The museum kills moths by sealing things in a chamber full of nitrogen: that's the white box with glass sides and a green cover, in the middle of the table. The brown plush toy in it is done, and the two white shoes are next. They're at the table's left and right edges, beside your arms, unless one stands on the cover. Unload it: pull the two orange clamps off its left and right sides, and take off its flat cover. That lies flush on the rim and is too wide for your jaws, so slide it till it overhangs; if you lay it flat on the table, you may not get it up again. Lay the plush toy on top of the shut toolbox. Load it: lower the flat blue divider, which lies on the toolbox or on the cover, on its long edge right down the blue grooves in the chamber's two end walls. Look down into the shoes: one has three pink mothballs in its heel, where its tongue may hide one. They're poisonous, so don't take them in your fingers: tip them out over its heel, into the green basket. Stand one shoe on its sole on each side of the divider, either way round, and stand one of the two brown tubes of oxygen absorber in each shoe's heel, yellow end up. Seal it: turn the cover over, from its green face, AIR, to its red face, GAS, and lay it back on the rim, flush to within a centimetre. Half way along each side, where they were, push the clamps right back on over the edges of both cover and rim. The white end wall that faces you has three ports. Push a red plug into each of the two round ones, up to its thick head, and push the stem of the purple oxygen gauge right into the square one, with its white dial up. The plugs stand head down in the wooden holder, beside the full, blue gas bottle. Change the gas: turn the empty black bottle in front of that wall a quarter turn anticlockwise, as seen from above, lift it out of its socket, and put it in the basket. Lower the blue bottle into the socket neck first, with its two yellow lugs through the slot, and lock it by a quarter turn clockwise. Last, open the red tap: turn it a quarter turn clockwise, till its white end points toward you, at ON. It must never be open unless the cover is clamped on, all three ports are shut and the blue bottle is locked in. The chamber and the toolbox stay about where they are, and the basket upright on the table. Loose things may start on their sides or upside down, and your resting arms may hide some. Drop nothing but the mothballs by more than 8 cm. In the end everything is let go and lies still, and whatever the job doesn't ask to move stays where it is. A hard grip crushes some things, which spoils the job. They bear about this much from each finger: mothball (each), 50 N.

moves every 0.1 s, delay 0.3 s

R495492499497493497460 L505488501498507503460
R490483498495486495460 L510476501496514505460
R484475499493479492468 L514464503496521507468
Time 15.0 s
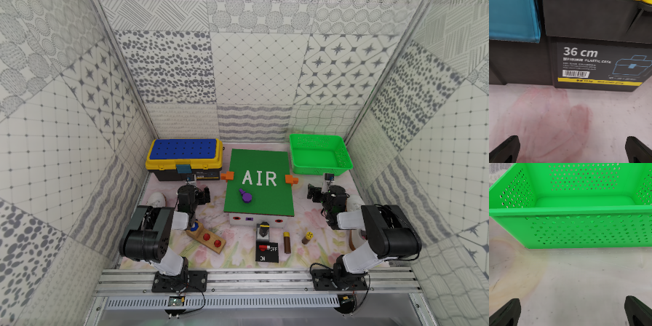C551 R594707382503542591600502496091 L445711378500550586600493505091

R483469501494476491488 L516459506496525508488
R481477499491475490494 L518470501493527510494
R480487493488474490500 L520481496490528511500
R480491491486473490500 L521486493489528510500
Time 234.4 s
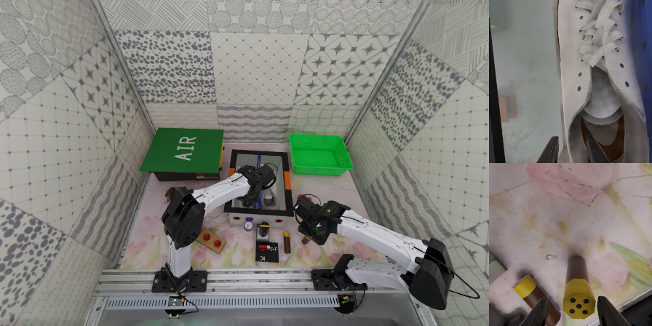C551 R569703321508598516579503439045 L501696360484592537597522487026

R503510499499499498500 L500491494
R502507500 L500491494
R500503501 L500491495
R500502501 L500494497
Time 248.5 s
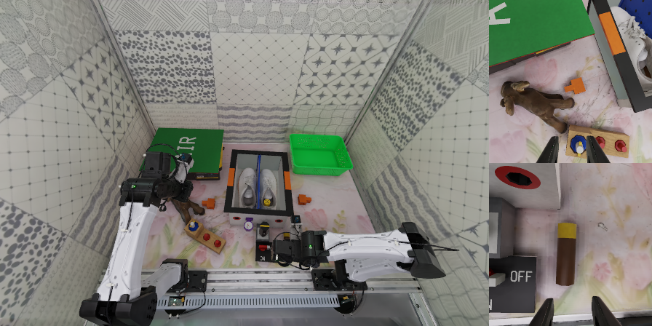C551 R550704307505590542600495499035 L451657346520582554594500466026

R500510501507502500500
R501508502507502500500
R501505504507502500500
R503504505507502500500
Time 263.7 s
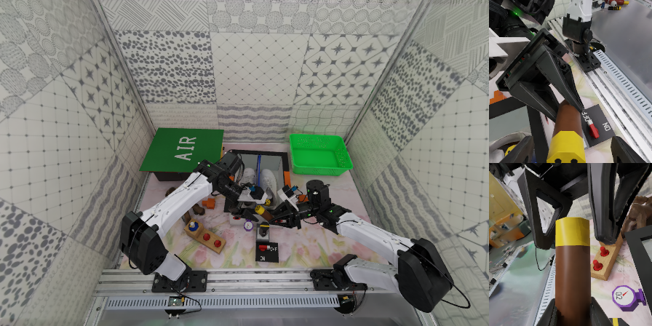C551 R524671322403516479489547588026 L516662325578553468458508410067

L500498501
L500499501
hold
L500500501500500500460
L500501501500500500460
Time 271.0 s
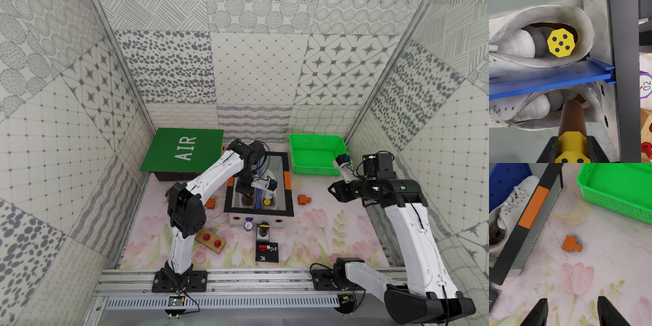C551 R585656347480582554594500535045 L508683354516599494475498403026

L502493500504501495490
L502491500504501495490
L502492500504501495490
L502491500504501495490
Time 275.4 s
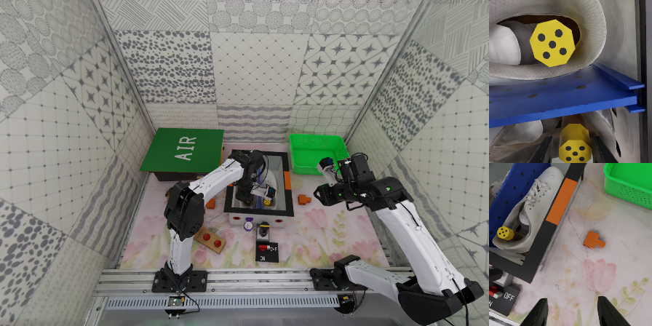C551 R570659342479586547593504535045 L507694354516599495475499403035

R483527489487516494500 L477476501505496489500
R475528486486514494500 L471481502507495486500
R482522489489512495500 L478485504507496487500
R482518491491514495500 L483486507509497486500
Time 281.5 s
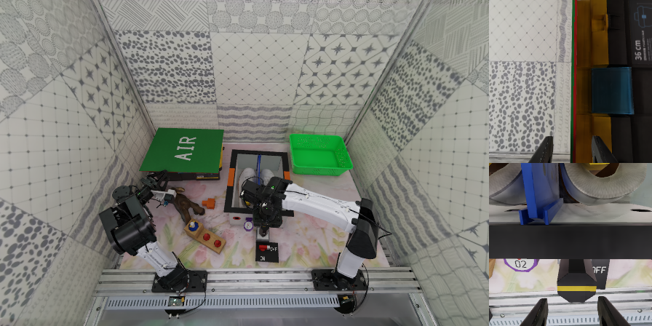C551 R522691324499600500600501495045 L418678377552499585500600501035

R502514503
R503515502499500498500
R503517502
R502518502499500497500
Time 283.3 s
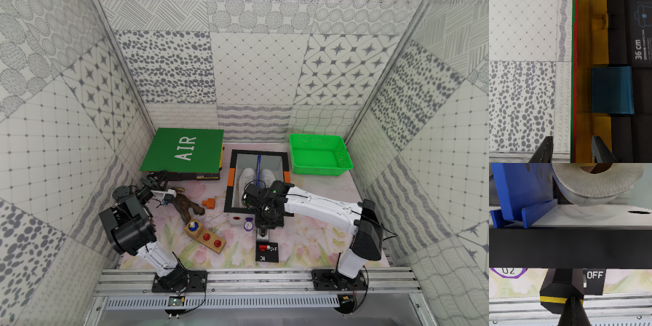C551 R524693324499600502600501496001 L418678377552499585500600501035

R496519503497500498500
R496519503497500498500
R496519503497500498500
R496519503497500498500
R496519503497500498500
R496519503497500498500
R496519503497500498500
R496519503497500498500
R496519503497500498500
R496519503497500498540
R496519503497500498540
R498519502497500498531
R500518501497500497507
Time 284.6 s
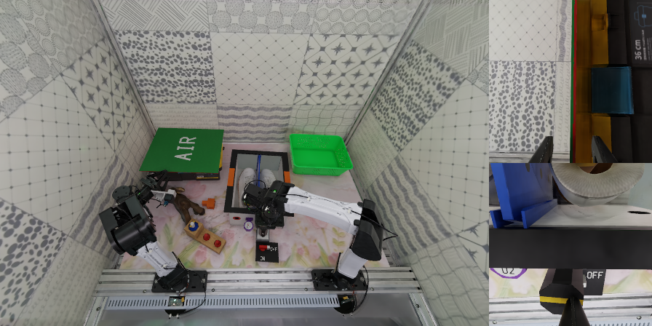C551 R524693324498600502600502496014 L418678377552499585500600501035

R502518500496500496500
R503518499496500495500
R503518499496500495500
R503518499496500495500
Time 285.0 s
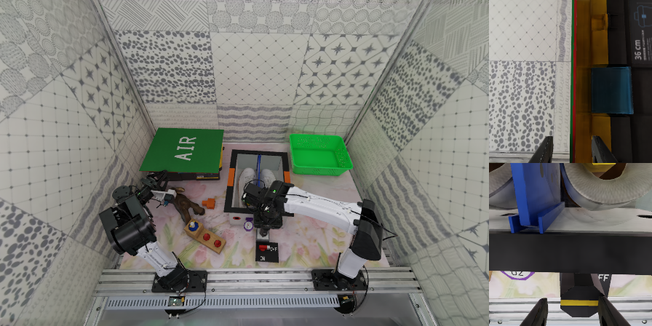C551 R522693325496600503600504496045 L418678377552499585500600501035

R503518500496500495500
R503518500496500495500
R503508499496500495500
R503498499496500495500
R503488500497500496500
R503478499497500497500
R504480499498500498500
R504489499498500498500
R506499497497500496500
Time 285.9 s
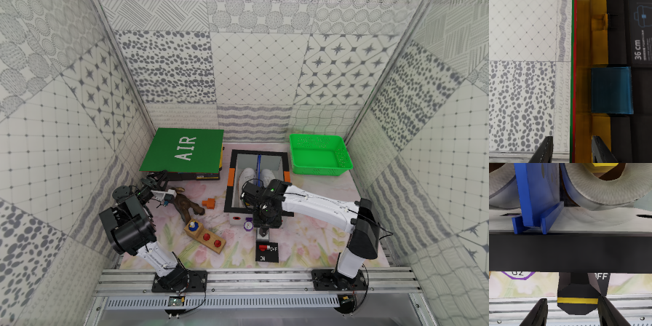C551 R522690325498600502600502496045 L418678377552499585500600501035

R505500498497500497500
R504500499498500498500
R502500500
hold
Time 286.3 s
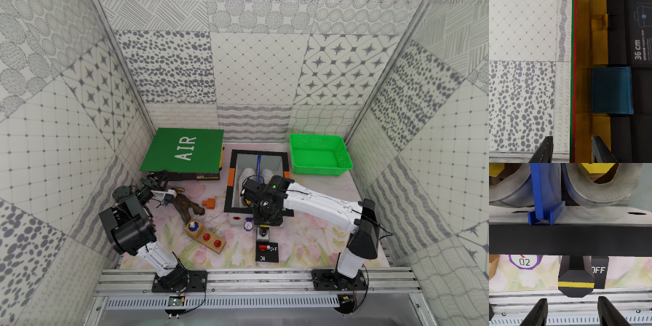C551 R522688325498600502600502496045 L418678377552499585500600501035

hold
hold
hold
hold
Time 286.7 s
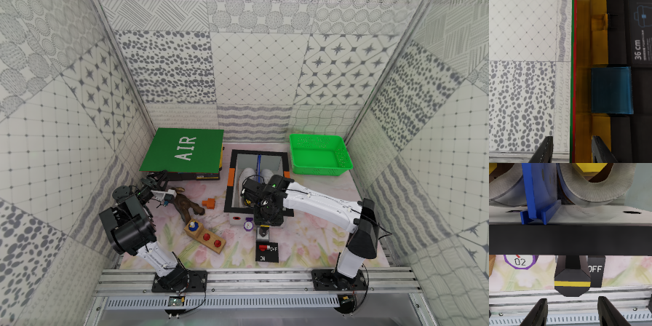C551 R523688325500600501600500496045 L418678377552499585500600501035

hold
hold
R497507502500501501500
R495513504501502502500
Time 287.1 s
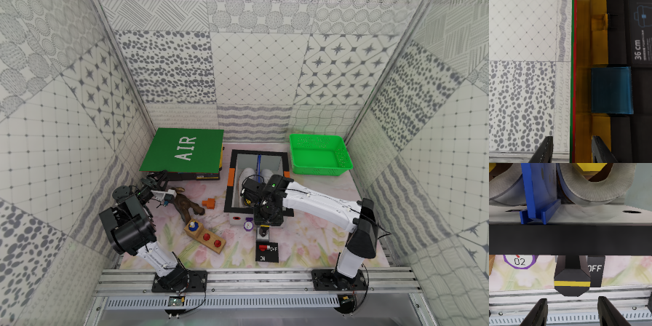C551 R523688325500600500600500496045 L418678377552499585500600501035

R495513504
R497517502
R498518501
R499518501
R500517500
R501515500499501500500
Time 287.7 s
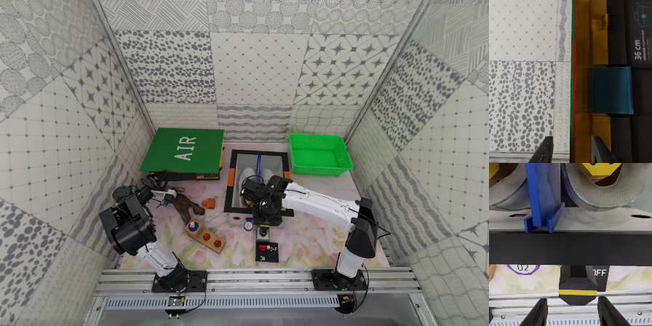C551 R522691325498600501600502496045 L418678377552499585500600501035

R502514499
R503516498499501498500
R504518496
R503518496
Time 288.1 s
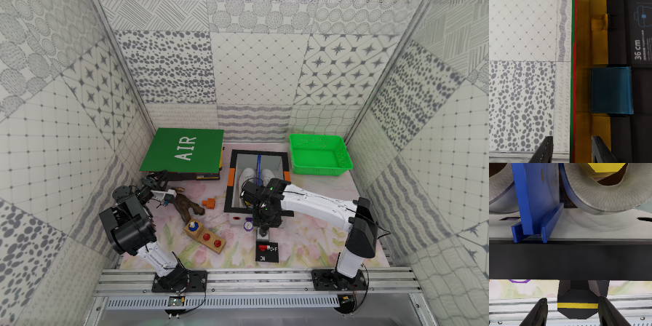C551 R522693326499600500600501495045 L418678377552499585500600501035

R503517497
R501517498
R501517498
R501517498
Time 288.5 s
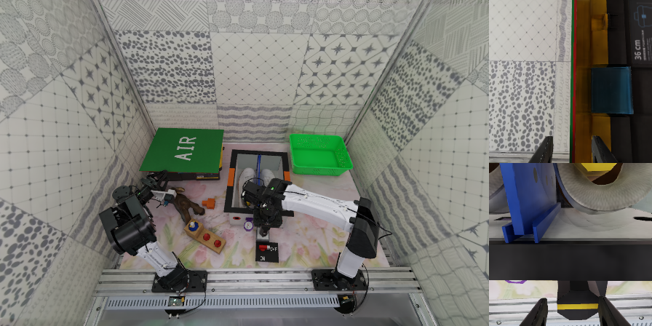C551 R523693325499600500600501495045 L418678377552499585500600501035

R501517498
R501517498
R501517498
R501517498499500498460
R501517498499500498460
R500519498498500498473
R500518498
R499518499
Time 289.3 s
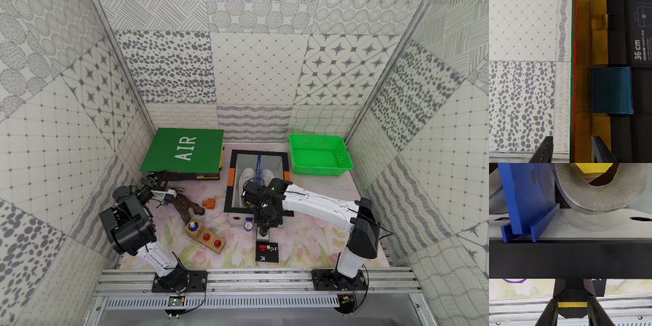C551 R523693325499600501600501495015 L418678377552499585500600501035

R499518499
R499518499
R499518499
R499518499
R499518499
R499518499
R499518499
R499518499
R499518499
R499518499
R499518499499500499540
R499518499499500499540
R500517498499500498532
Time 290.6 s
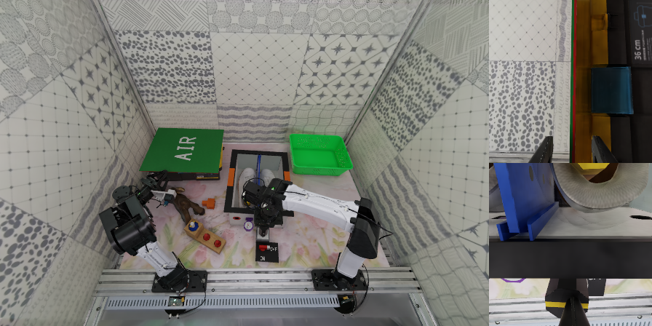C551 R523693325499600500600501495000 L418678377552499585500600501035

R504518497498500496508
R506518497498500495500
R508518497498500494500
R508518496498500494500
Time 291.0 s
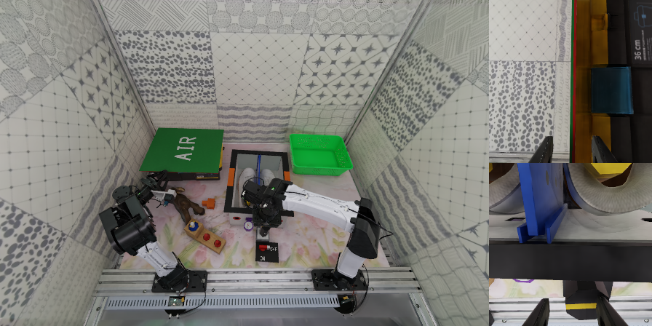C551 R521693326495600501600505495045 L418678377552499585500600501035

R508518496498500494500
R508518496498500494500
R508518497498500494500
R508508496498500494500
R508498496498500494500
R508489496498500494500
R507479497499500495500
R506481498
R506489497
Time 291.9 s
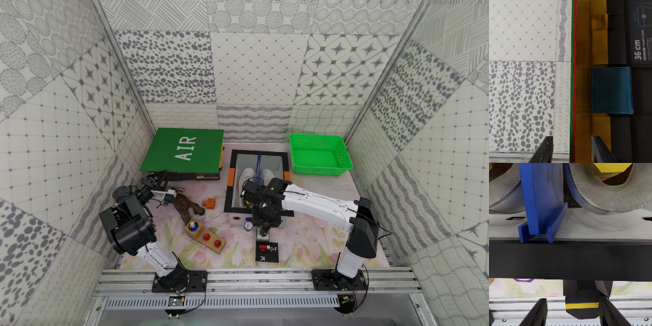C551 R521692325498600499600502495046 L418678377552499585500600501035

R508499496500500497500
R506501497
R504501499
R503501499
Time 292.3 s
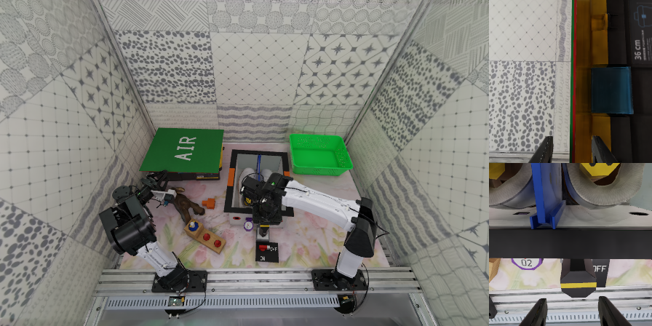C551 R522687325498600499600502495046 L418678377552499585500600501035

R504501499
R504501499
R503500500
R502498500
R501498500
R500498500
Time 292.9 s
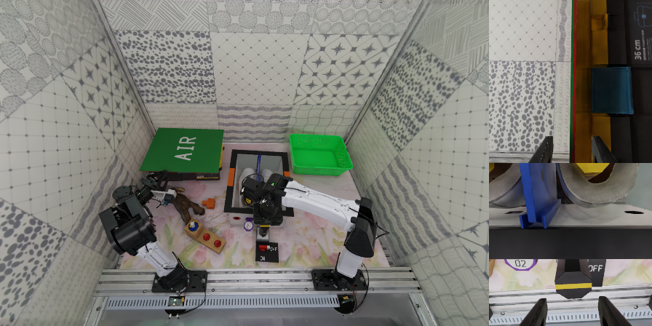C551 R523688325500600499600500495046 L418678377552499585500600501035

R500497500
R499497500
R499497500
R499498500
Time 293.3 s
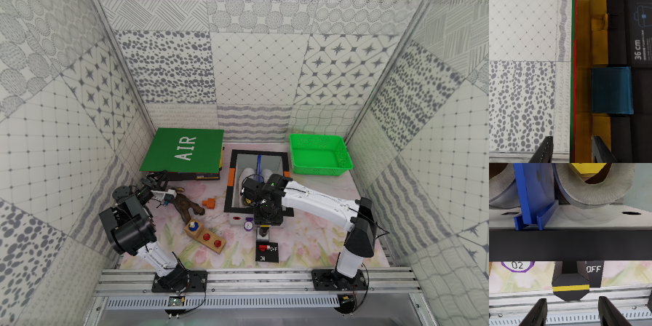C551 R523688325501600499600499495046 L418678377552499585500600501035

hold
hold
hold
R496506502501500501500
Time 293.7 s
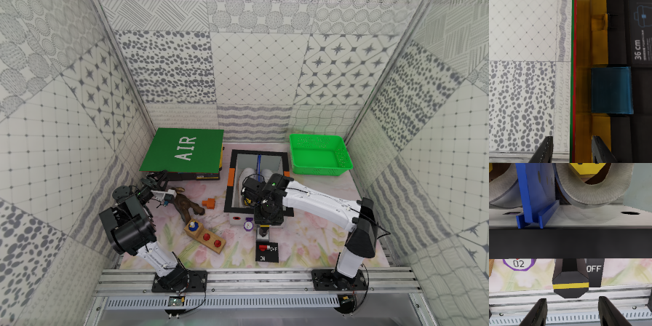C551 R523688325500600500600500495046 L418678377552499585500600501035

R493512503501499502500
R493513503
R494515502
R494515502
R495516501
R497515500
R498513500
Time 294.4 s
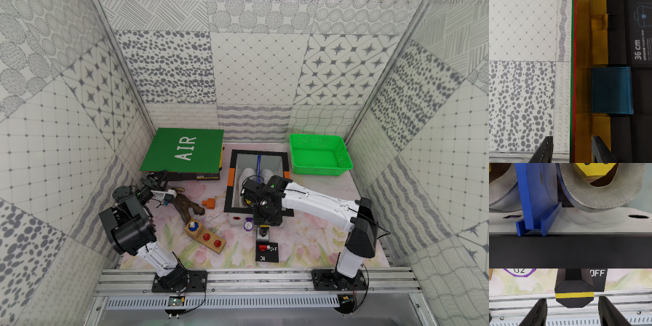C551 R522691326499600500600501495046 L418678377552499585500600501035

R499513499500499500500
R499511499
R499510499500499500500
R499507499
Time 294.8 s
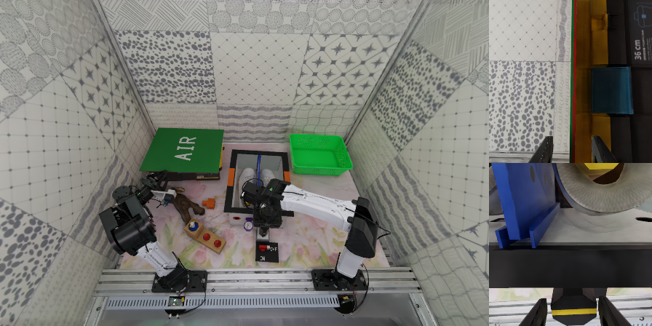C551 R523695325500600500600500495046 L418678377552499585500600501035

R498504500
R498503500
R499503499
R499502499
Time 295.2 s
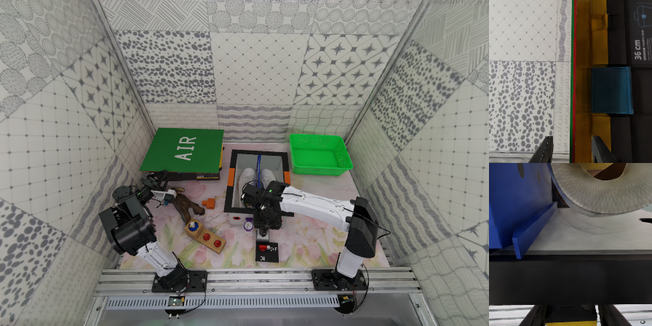C551 R523697325500600500600500495046 L418678377552499585500600501035

R499502499
hold
hold
R500500499500500500460
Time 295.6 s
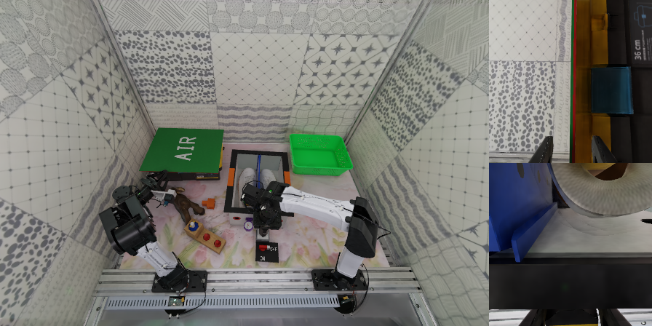C551 R523697325500600500600500495046 L418678377552499585500600501035

R500500500500500500460
R500500500500500500465
R500500500500500500465
R500500500500500500465
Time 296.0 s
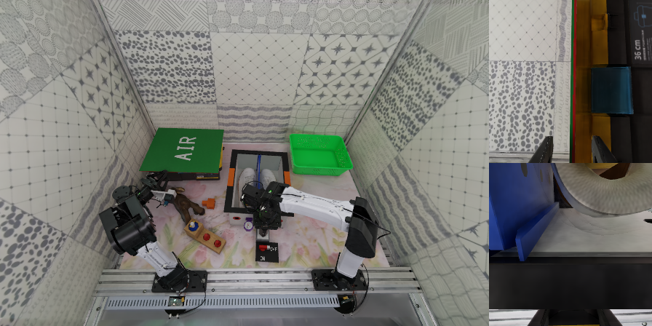C551 R523697325500600500600500495036 L418678377552499585500600501035

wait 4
R500500500500491500490
R499500500500483500490
R499500500500475500490
R499500500500471500490
R499500500500469500490
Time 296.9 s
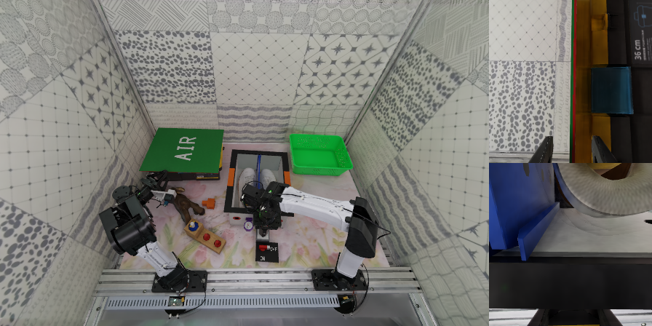C551 R523697325500600500600500500036 L418678377552499585500600501035

R499500500500468500490
R499500500500468500490
R499500500500468500490
R499500500500468500490
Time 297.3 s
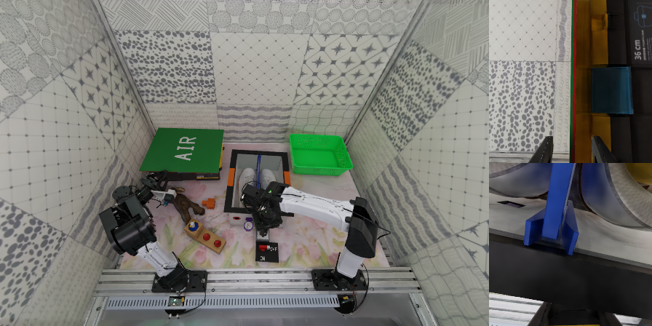C551 R523697325500600500596500527036 L418678377552499585500600501035

R499500500500468500490
R499500500500467500490
R499500500500467500490
R499500500500467500490
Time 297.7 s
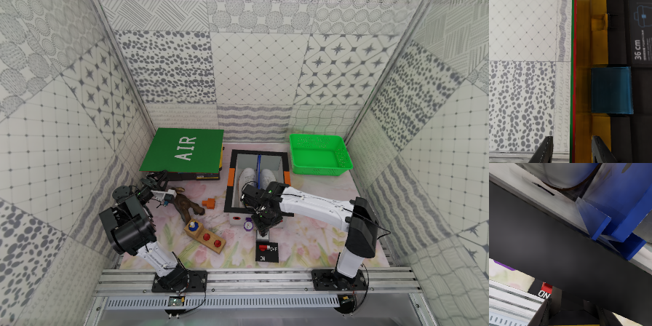C551 R523697325500600500584500554036 L418678377552499585500600501035

R499500500500468500490
R499500500500468499490
R499500500500468500490
R499500500500468500490
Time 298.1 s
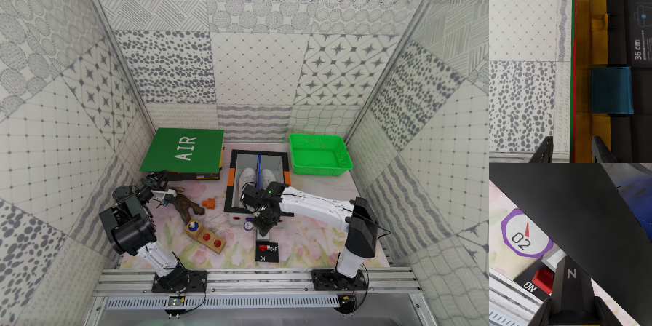C551 R523697325500600500564500577036 L418678377552499585500600501035

R499500500500468500490
R499500500500468500490
R499500500500468500490
R499500500499471500490
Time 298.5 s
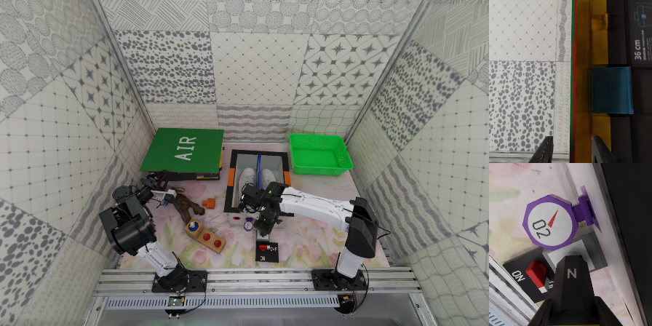C551 R523697325500600500539500592036 L418678377552499585500600501035

R499500500499473500490
R499500501499482500490
R499500501499491500490
R499499501499497500490
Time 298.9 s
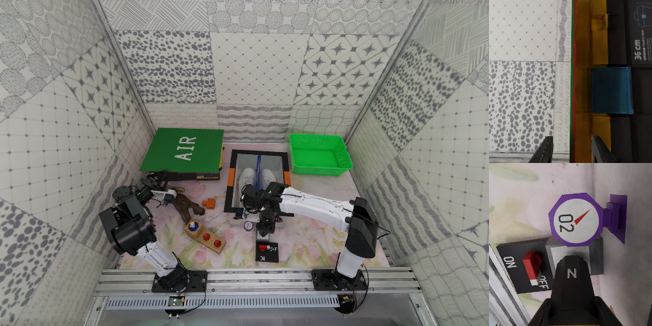C551 R523697325500600500513500599036 L418678377552499585500600501035

R499498501
R499496501
R499494501
R499491501
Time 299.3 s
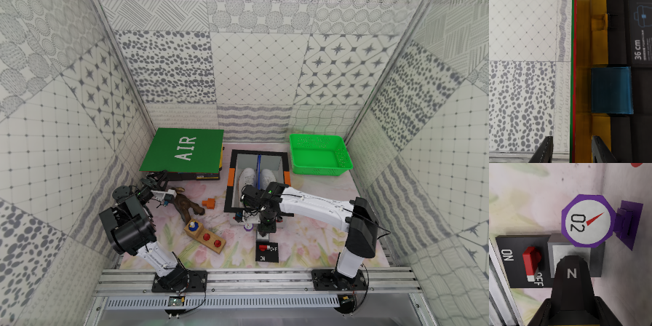C551 R523697325500600500506500600036 L418678377552499585500600501035

R499488501
R499490501
R499489501
R499489501
R499488500
R499487501
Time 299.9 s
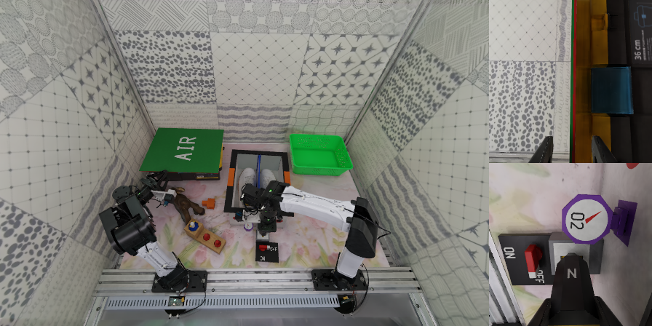C551 R523696325500600500506500600036 L418678377552499585500600501035

R499487501
R499487501
R499490500
R499494499
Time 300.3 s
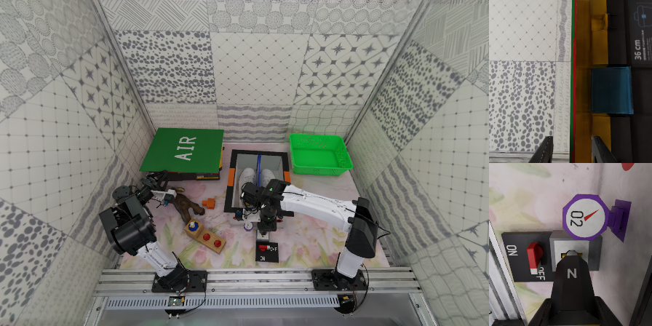C551 R523693325500600500506500600036 L418678377552499585500600501035

R498495499
R498496500
R497496500
R497496500
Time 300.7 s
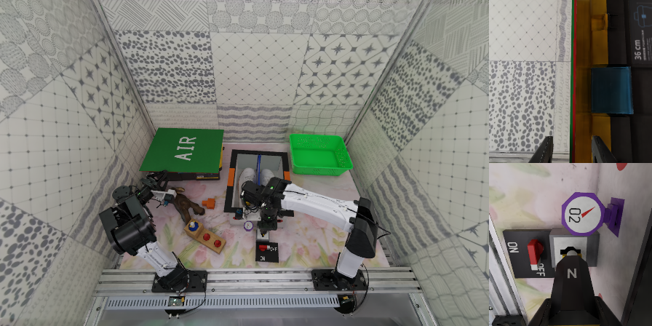C551 R523692325501600501506499600036 L418678377552499585500600501035

R497497500
R498499500
hold
hold
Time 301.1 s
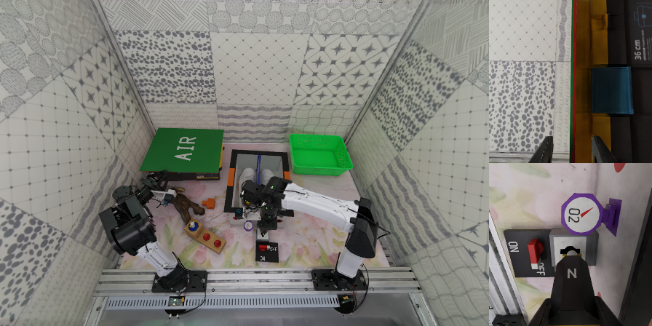C551 R523690325500600501505499600036 L418678377552499585500600501035

R500503499
R499503499
R499503499
R500502500
